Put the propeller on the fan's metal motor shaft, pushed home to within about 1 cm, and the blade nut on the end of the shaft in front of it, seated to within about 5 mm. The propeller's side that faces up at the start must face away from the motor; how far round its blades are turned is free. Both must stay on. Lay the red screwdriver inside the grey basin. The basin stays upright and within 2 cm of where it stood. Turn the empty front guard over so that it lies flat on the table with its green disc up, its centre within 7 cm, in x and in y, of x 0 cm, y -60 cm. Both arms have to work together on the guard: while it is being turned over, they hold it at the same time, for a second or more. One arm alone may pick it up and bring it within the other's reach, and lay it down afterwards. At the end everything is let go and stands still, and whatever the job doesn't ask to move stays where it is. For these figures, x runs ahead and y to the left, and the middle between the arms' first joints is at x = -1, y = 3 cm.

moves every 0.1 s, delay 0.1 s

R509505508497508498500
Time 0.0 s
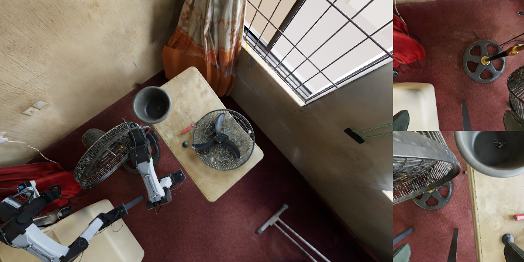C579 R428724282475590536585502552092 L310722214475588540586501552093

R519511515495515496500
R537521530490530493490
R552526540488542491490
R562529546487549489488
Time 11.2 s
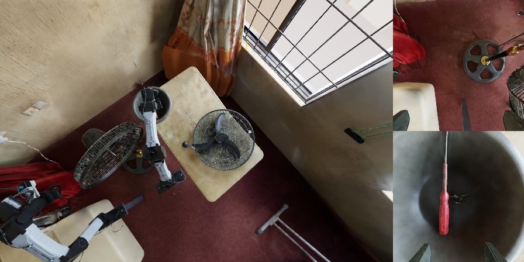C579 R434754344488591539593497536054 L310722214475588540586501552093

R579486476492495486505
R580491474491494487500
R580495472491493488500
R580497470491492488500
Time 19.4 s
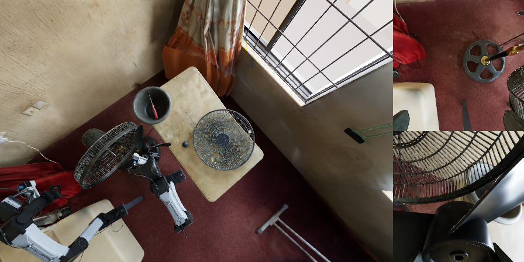C579 R425743268456546577560451563060 L310722214475588540586501552093

R457519469495496543490
R461523470490497539490
R464522471486497535490
R471509481488499526490
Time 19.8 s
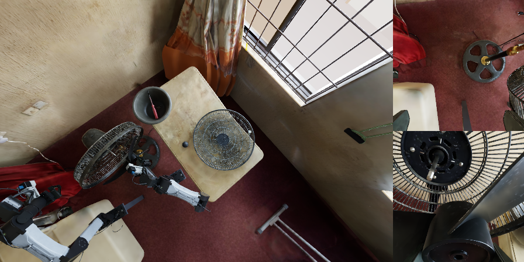C579 R405748255428520566562476575060 L310722214475588540586501552093

R476501490490500517490
R485497498494502509490
R491496500496501506490
R498495500498501505490
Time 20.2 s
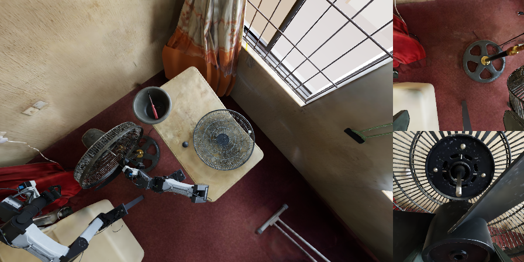C579 R393749249421509561560495580060 L310722214475588540586501552093

R501493500498501505490
R502492499499501505490
R502492499499501505490
R502492499499501505490
R502492500499501505490
R502492500499501505490
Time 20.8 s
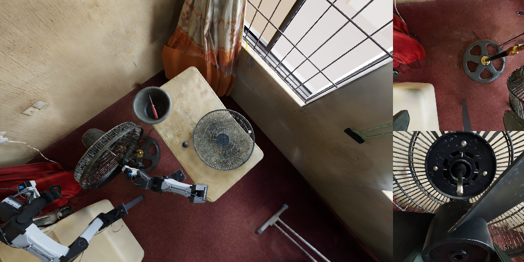C579 R393749249421510561561496579060 L310722214475588540586501552093

R502493499499501504490
R501495499
R501497500
hold
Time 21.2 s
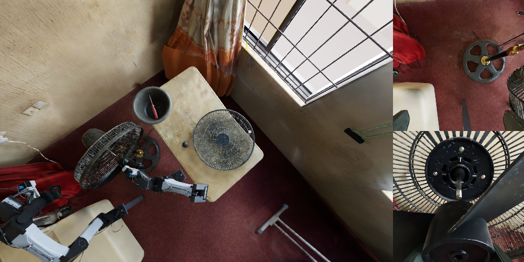C579 R393748249421508561561499579060 L310722214475588540586501552093

hold
hold
hold
R496497503501500501490
R491494507
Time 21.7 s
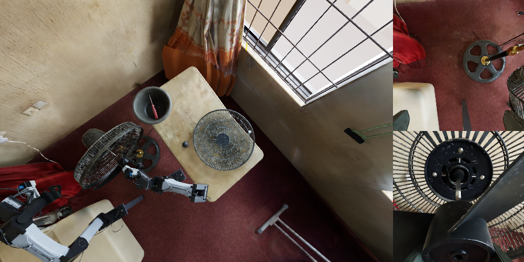C579 R393747249421507561562500579060 L310722214475588540586501552093

R487495509
R485497511501499499490
R486493507502498500490
R489494504502497500490
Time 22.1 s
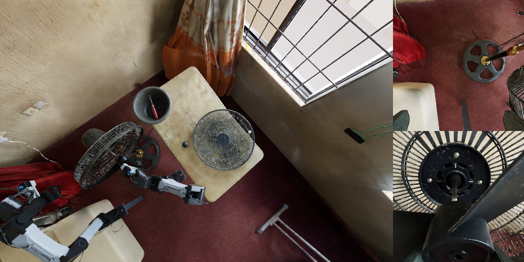C579 R390746252423506564564501577060 L310722214475588540586501552093

R492496501502497499490
R495495500502497499490
R496495499502497499490
R496494499
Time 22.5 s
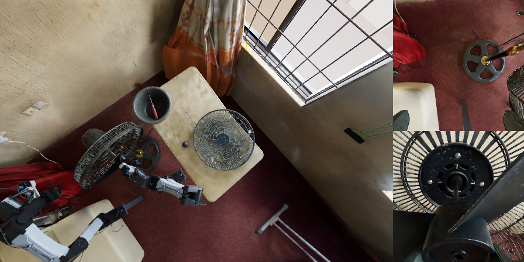C579 R389746253423506563563501578060 L310722214475588540586501552093

R497495500
R497495500
R497496500
R498499499
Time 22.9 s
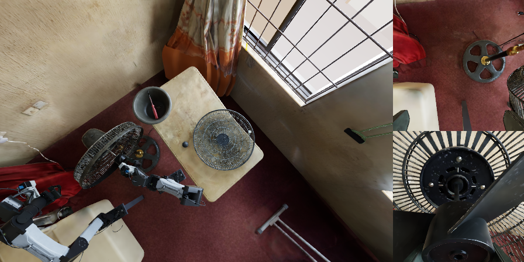C579 R388745253422505562562500578060 L310722214475588540586501552093

hold
hold
hold
hold
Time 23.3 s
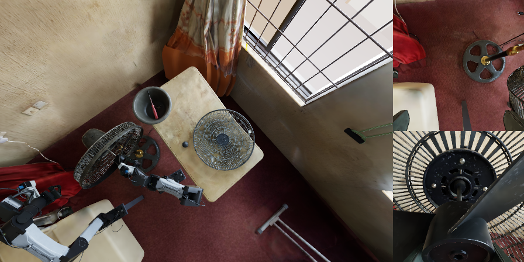C579 R388745253421505561561499579060 L310722214475588540586501552092

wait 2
R499500502
R498500503
R497500503
R496497502
R496495502
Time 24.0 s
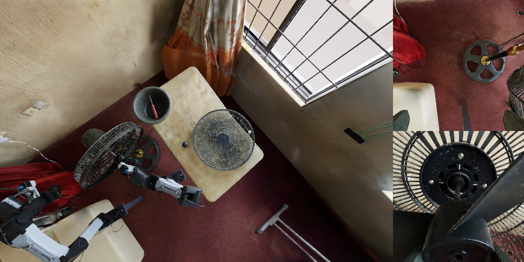C579 R387746254422507562562498579060 L310722214475588540586501552092

R496495503
R496495503
R495495502
R495495501
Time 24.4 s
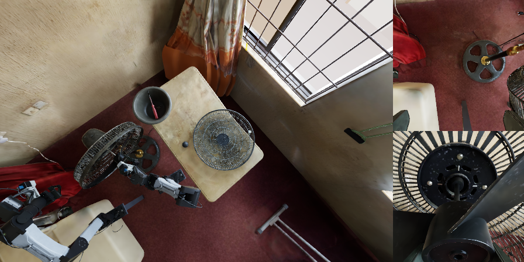C579 R386746255422507562562498579060 L310722214475588540586501552092

R496494502
R496495502
R497495501
R497495501
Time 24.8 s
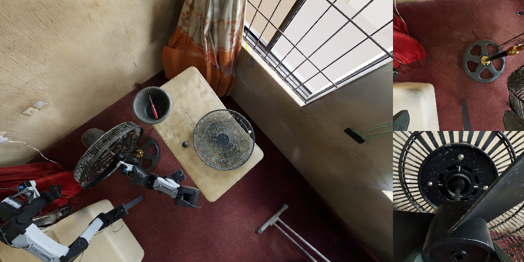C579 R386746255421506562562498579060 L310722214475588540586501552092

R498495501
R498495501
R498495501
R498495501
R498495500
R498495501
R498495501
R498495501
R498495501
R498495501
R500495499
R502496497
R507496493
R511498490
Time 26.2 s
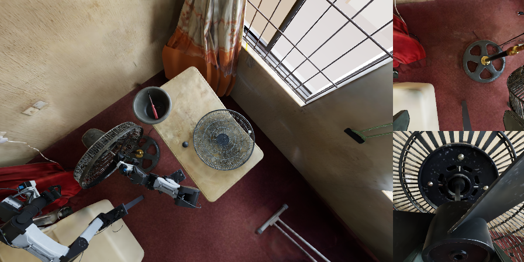C579 R386746255421507561561498579060 L310722214475588540586501552092

R514500488
R516502488
R517508489
R518513490
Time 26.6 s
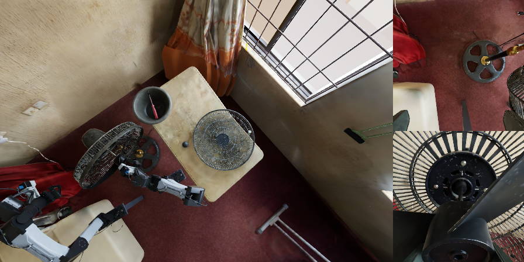C579 R389743251420505560560499580060 L310722214475588540586501552092

R511514495499503499490
R505514501499503499490
R500516504499503498490
R498516504499502498490
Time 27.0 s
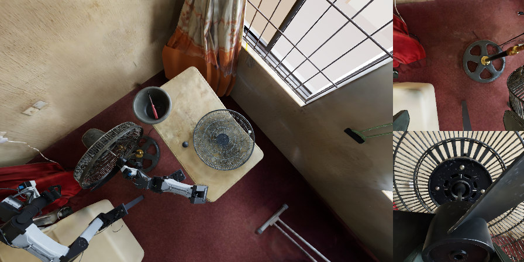C579 R392741250420502560560500580060 L310722214475588540586501552092

R499518503499502497490
R501518502499501496490
R502517501499501497490
R503516501499501497490
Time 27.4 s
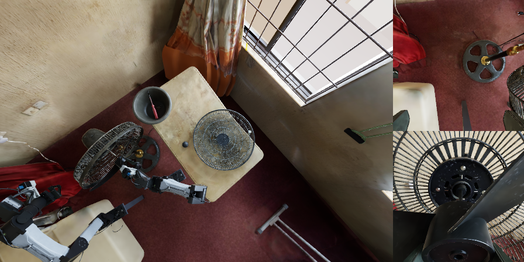C579 R391742250420502560560500580060 L310722214475588540586501552092

R503516501499501497490
R502516501499501497490
R502512501
R501506501
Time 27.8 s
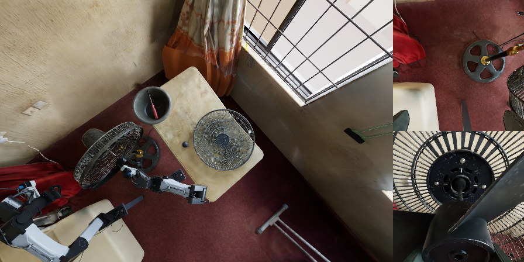C579 R391744250420504561561499580060 L310722214475588540586501552092

R501502501
hold
hold
R497499503
R494499506
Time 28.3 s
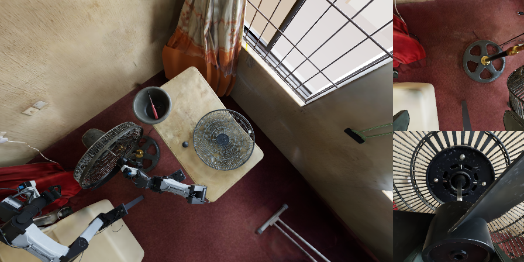C579 R391745250421504561561499579060 L310722214475588540586501552092

R491500507
R489499507500499500490
R489496503500497501490
R490495500500497501490
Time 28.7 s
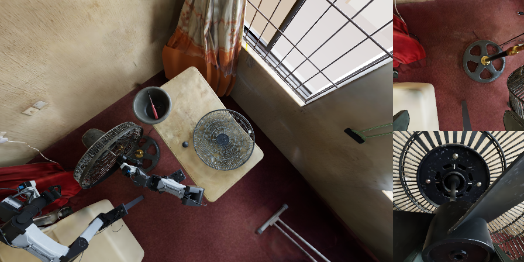C579 R390747254423505564564499577060 L310722214475588540586501552092

R493493498500496501490
R494491498501497502490
R495490497501497502490
R495491497501497502490
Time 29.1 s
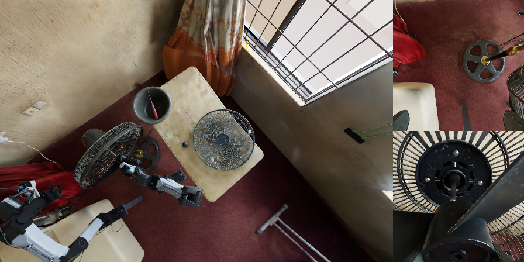C579 R389747254423505563563499578060 L310722214475588540586501552092

R496492497500497501490
R496492497
R496491498
R497489499501499503490
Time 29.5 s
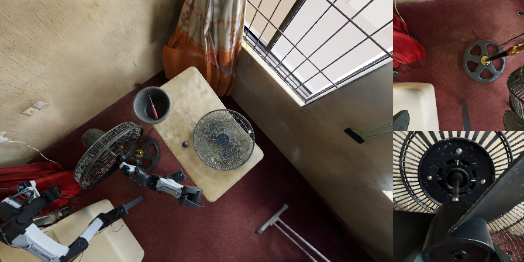C579 R388748254421506562562498579060 L310722214475588540586501552092

R498491500
R499495500
R499497500
R499498500
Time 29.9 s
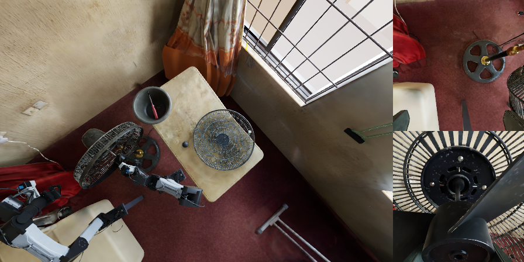C579 R388746254421504561561499579060 L310722214475588540586501552092

hold
hold
hold
R499500501
